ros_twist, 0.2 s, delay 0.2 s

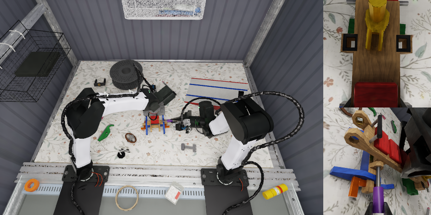R 257 -83 47, 25 90 -35, 71 8 70, 13. L 314 15 56, 49 5 -87, 10 -100 0, 48. Camera -189 -47 818, 56 3 -83, 3 -100 -1

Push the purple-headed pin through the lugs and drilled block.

right_twist: {linear: {x: -0.001, y: -0.002, z: 0.000}, angular: {x: 0.00, y: 0.00, z: 0.00}}
right_gripper: {position: 0.009}
left_twist: {linear: {x: -0.002, y: -0.003, z: -0.004}, angular: {x: 0.00, y: 0.00, z: 0.00}}
left_gripper: {position: 0.005}
